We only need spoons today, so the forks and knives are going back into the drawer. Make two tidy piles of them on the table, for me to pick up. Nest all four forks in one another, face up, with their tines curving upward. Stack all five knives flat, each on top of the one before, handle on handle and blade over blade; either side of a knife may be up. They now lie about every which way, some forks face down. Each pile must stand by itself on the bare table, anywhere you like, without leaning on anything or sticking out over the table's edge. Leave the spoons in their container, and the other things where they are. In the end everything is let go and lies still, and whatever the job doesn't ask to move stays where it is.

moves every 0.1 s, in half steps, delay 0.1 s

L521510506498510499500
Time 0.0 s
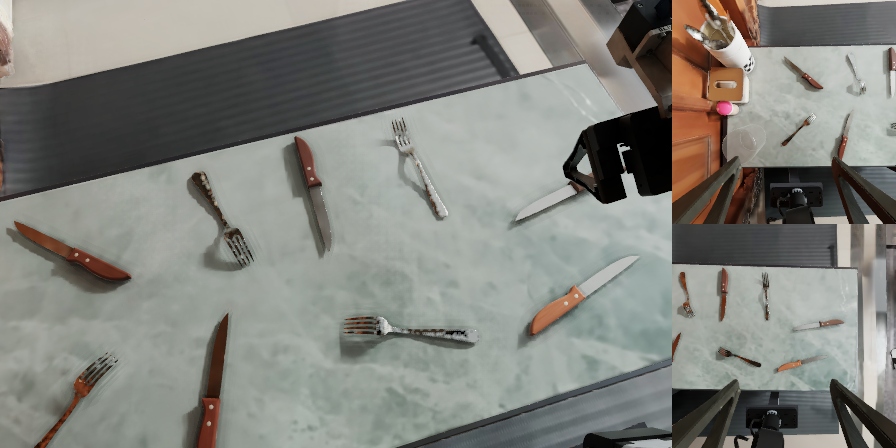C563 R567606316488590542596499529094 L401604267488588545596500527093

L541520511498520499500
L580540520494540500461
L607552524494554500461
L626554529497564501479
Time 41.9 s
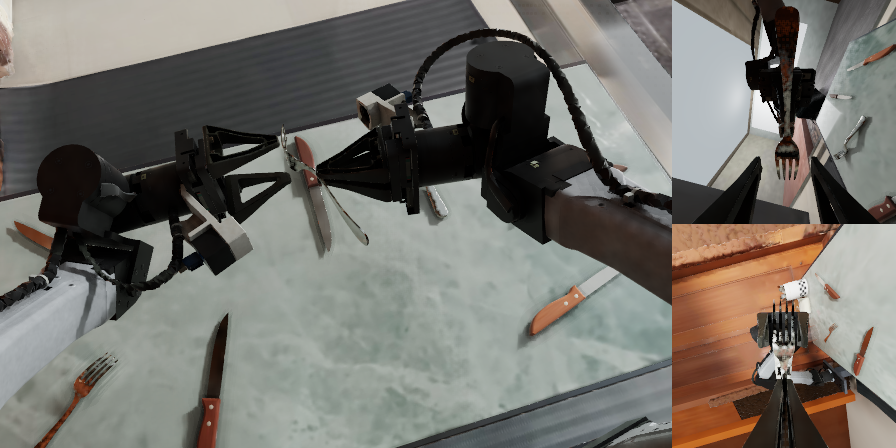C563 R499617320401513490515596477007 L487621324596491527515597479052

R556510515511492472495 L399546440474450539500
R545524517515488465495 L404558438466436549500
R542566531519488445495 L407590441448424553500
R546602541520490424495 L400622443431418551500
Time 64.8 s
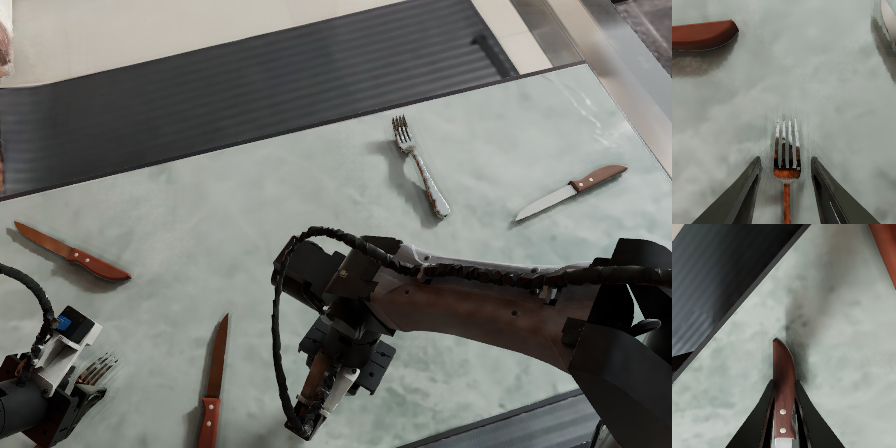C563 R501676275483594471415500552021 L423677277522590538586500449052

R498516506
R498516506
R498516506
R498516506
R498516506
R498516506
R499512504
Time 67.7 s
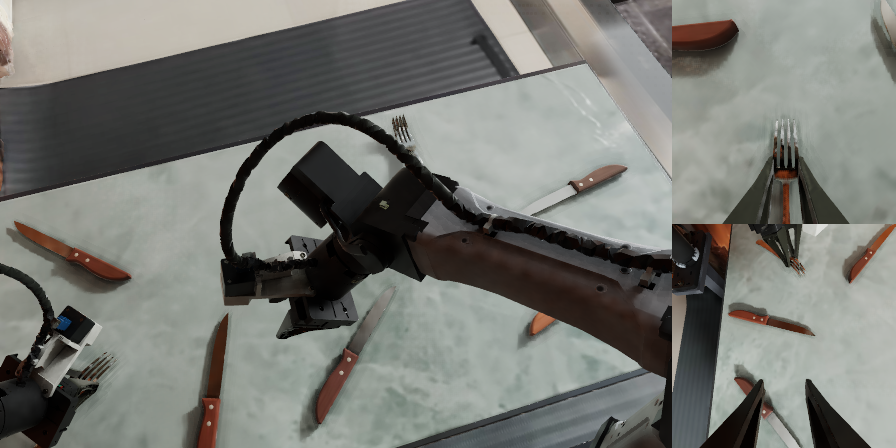C563 R483651292440577479482513598043 L423677277522590538586500449025

R447396555438580562500
R453386551439570564500
R466380543439558564500 L504476501
R478378536436548566500 L507454503
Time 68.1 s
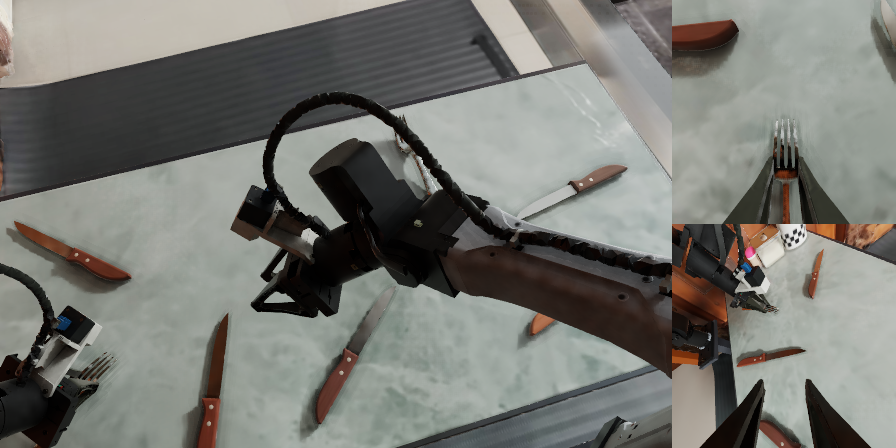C563 R479646298419557486517544588043 L423677277522590538586500449025

R489376528438538566500 L519406512496496494490
R498374521440532567500 L526366521494490487490
R510370508441522565500 L544356525484474464490
R520366497442514561500 L563370515472460440490
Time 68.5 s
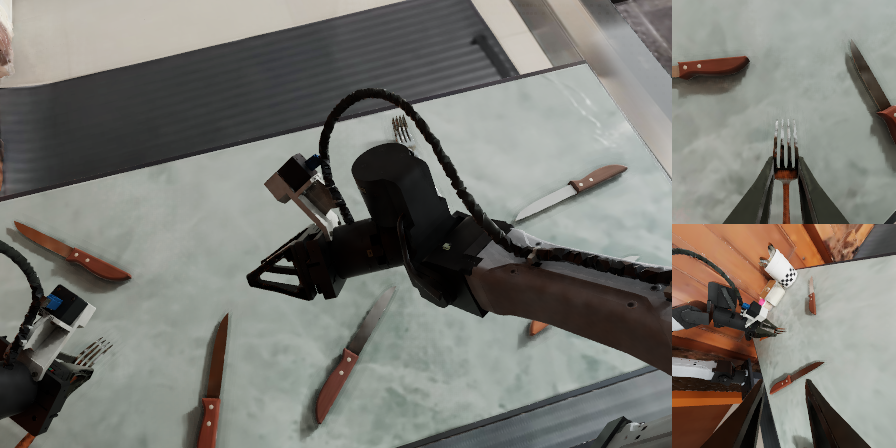C563 R480639301406534490521576561043 L425664281524589538586498449025

R530364488447506561500 L578396502463454417490
R538366480449500560500 L588414499462450404490
R526376476459498557500 L590416505469450396490
R514382475467496554500 L590406515479448393490
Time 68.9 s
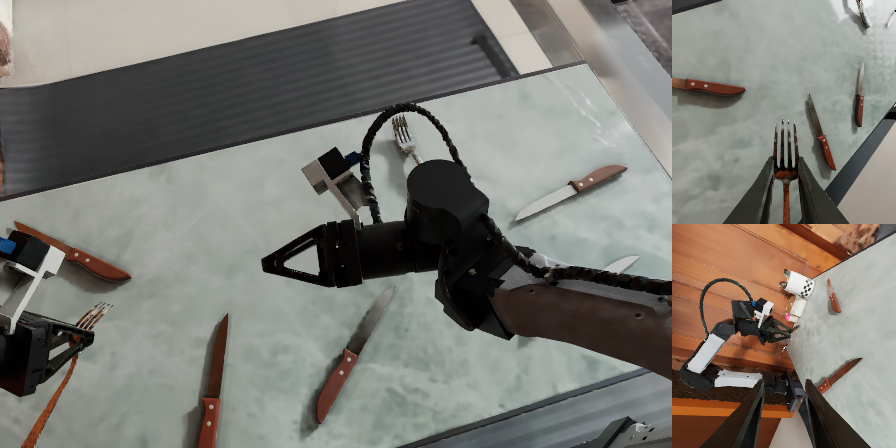C563 R485630300401510489506595531043 L434646286545582536588465470025

R491394484484498543500 L586394528495450395490
R476418491494500532500 L581386535509450398490
R477440493500502522500 L573386534518454408490
R485448505504506519500 L563384541527460418490
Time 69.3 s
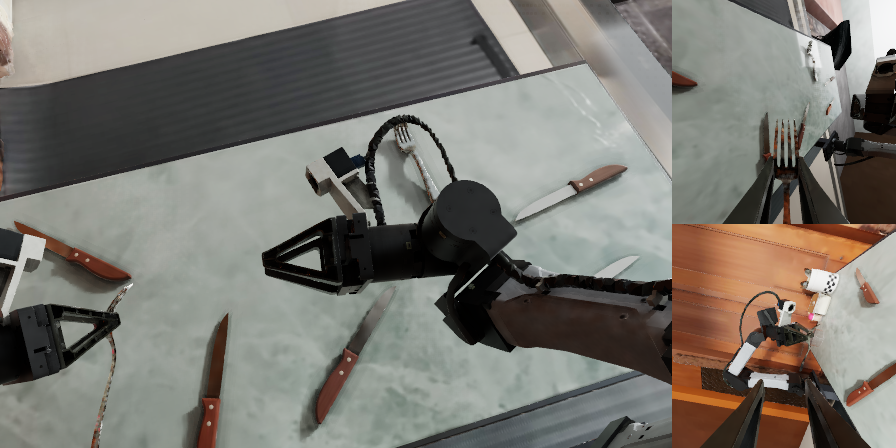C563 R484622296401494486492598517043 L445636288566558548567426495025

R492450514506508517500 L552382548534464427490
R494452515509510516500 L543382551538464433490
R494456515510510514500 L540376552546462436490
R495456513510510514500 L537368555553458439490
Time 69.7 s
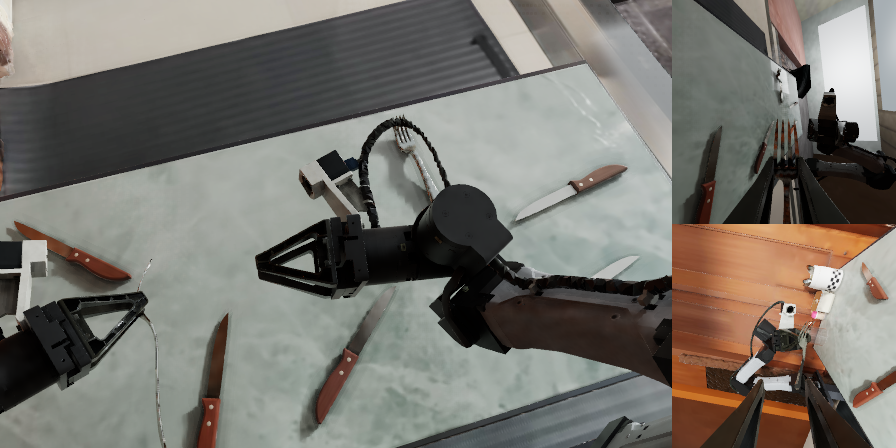C563 R483621296401493486490598515043 L454628291571530564540408500025

R495456513510508514500 L536368563554460448490
R495456513510508514500 L533372570551462455490
R495456513510508514500 L519398567540470468490
R495456513510508514500 L508418559531476480490
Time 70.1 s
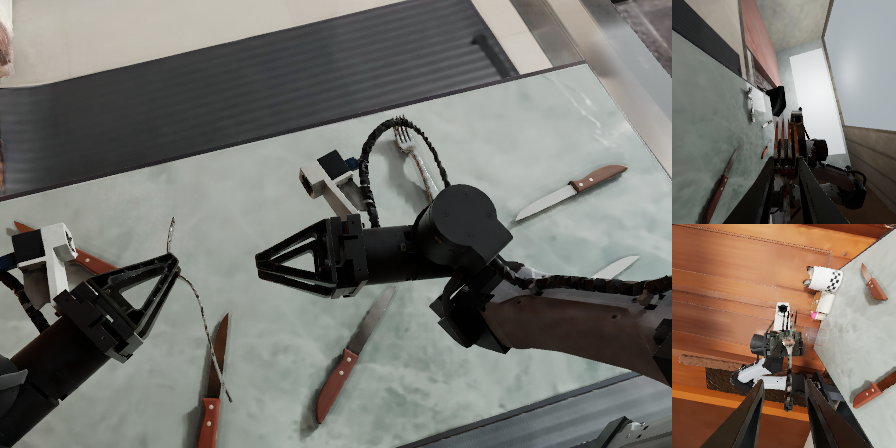C563 R483621296401493486490598515043 L463619298565506575520403490025

R495456513510508514500 L495424541527482487490
R495456513510508514500 L487430527524486492490
R496462509510508512500 L489444513520490493490
R498476506507506509500 L492454510517494496490
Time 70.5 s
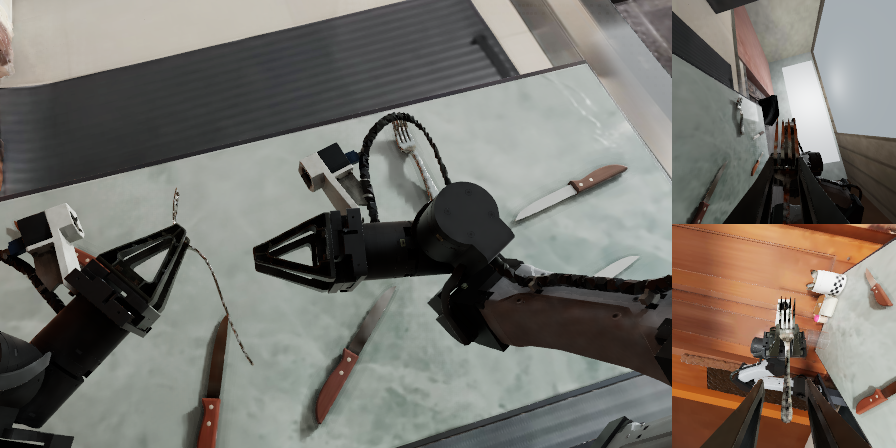C563 R482618297401490488488598518043 L464615303561498579516402485025

R499486502502502505500 L495456509517494496490
R502490501 L495458509514496497490
R500494500 L495458509514496497490
R500496500 L495460507514496497490
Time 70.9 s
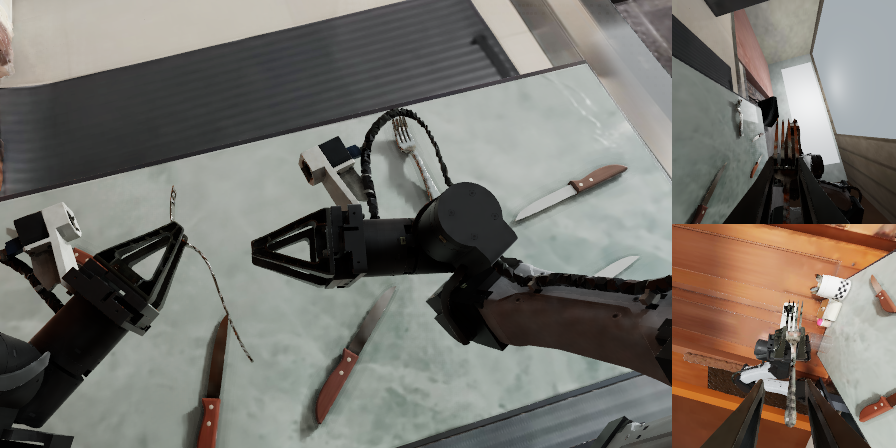C563 R482616297401487489485597519043 L464614303560497580516402485025

L495460507514496497490
L495462507514496497490
L495460507514496497490
L495462507514496497490
L495460507514496497490
L495462507514496497490
L495462507514496497490
L495462507514496497490
L495462507514496497490
L495462507514496497490
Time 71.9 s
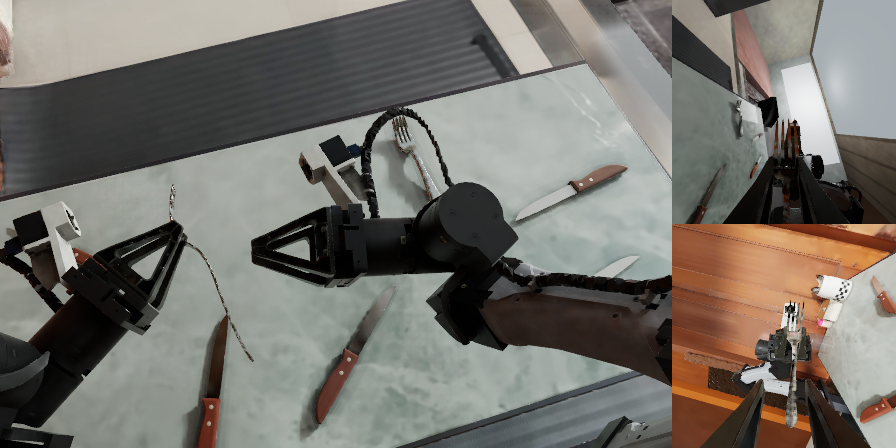C563 R482616297402487489485597520043 L464614303560497580516402485025

L496464505514498497490
L499472504510498497490
L499486502
L499496502
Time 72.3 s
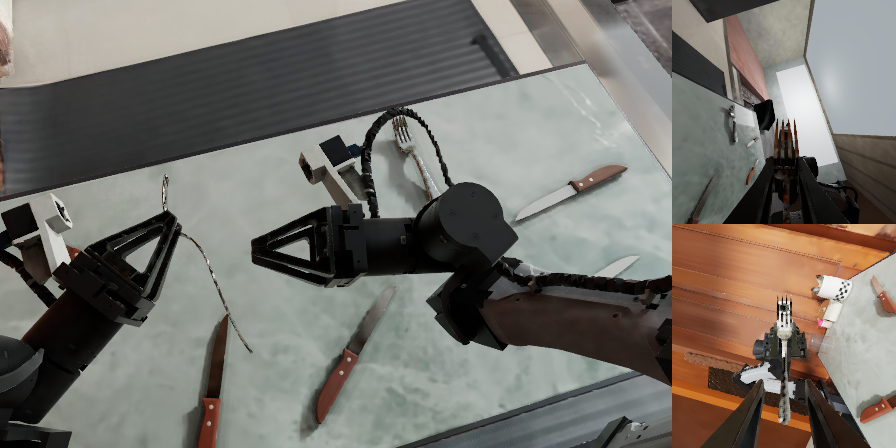C563 R482616297402487489485597520043 L463610304559492581515403479025

hold
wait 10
R482496497
R462492494499502502500
R447494493
